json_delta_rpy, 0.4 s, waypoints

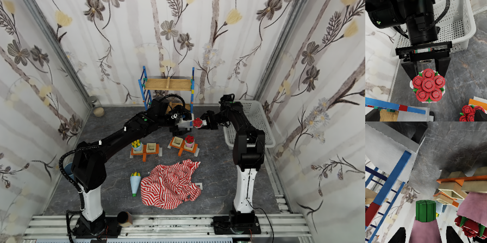R 462 -164 150, 14 78 -60, -88 -18 -44, 37. L 409 -95 242, 33 -82 -46, -86 -6 -50, 95. Camera -123 -67 891, 63 0 -77, -1 -100 0

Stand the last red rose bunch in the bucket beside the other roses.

{"right": {"position": {"x": -2.2, "y": 4.7, "z": 23.9}, "rotation": {"roll": 1.9, "pitch": -2.2, "yaw": 0.4}, "grip": 0.20}}
